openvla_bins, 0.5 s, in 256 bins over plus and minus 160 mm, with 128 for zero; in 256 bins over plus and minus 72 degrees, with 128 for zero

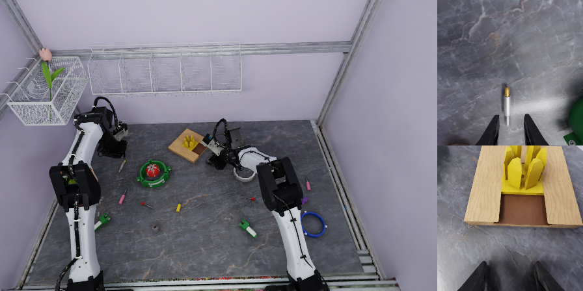R -32 56 1080, -62 14 77, 52 -67 54, 53. L -409 47 1033, 5 51 86, 98 13 -13, 28. Camera 888, -1 -63 -78

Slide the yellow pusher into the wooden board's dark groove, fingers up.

128 128 128 128 128 128 144 129 129 127 128 128 128 79
